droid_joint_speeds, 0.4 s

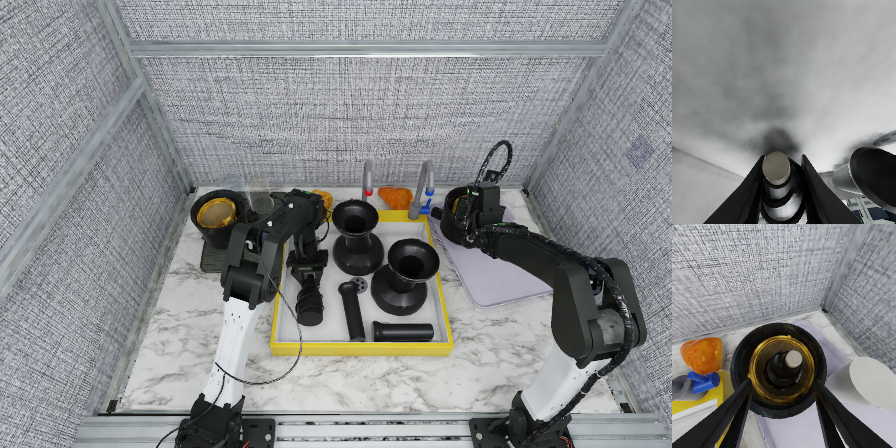R joints 9 101 67 1 26 15, 502 -299 166, 81 -32 -50, -36 -93 2, 64. L joints -19 140 116 -85 11 -13, 358 142 22, -37 -8 -92, -6 -99 11, 36. Camera -132 76 862, 64 0 -77, 0 -100 0

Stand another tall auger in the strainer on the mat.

[0.00, 0.01, 0.01, 0.00, -0.01, -0.01, 0.31, 0.00, 0.01, 0.02, -0.04, -0.01, -0.01, 1.00]
